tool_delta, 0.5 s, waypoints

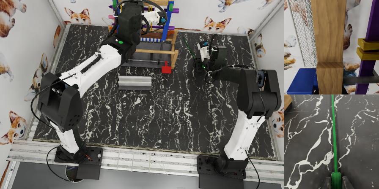R 308 787 553, -23 65 72, 95 0 30, 15. L -22 445 578, 5 3 100, -2 100 -2, 20. Camera 801, 1 92 40, 100 -1 0

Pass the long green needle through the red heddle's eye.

R501500500500500498485 L497486510509501495480
